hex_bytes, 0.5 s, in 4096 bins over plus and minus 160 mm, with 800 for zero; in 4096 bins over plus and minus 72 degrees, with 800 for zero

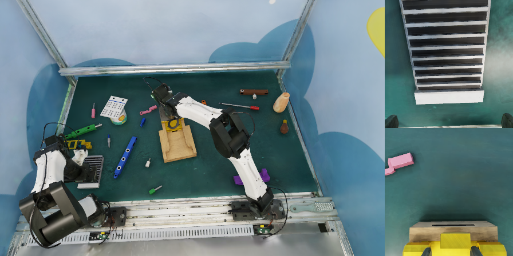R -97 865 623, -11 87 49, 97 0 22, 33. L -432 883 319, 1 100 5, 100 -1 3, 91. Camera 946, 0 84 54, 100 0 0

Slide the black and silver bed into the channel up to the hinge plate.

7FF7FB7FC800800800A6B8087FF7FF8008007FF000
